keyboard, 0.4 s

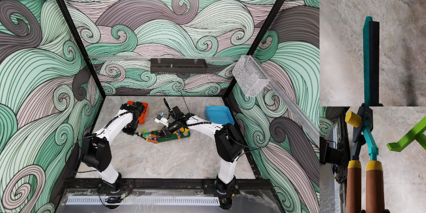R -4 746 387, -81 51 -28, 20 69 69, 17. L -184 744 416, -24 97 8, 26 -1 97, 12. Camera 887, 0 76 65, 100 -1 0

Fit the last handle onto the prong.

R> a14 r9 w6 i3 q1 j2 x15 L> d18 f2 s3 k1 e1 l4 x12
